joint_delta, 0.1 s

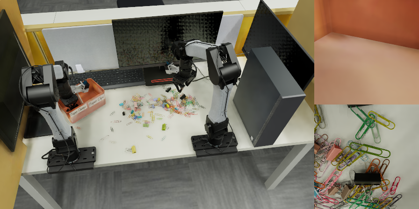R joints 18 97 69 -63 0 -22, 282 -220 86, 0 0 -100, 64 -77 0, 57. L joints 4 90 51 -44 -2 60, 275 337 39, 12 4 -99, -82 -56 -12, 25. Camera -559 16 977, 64 -8 -76, -12 -99 0

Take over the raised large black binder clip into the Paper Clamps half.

R500500500500500501501 L500504499490500495501
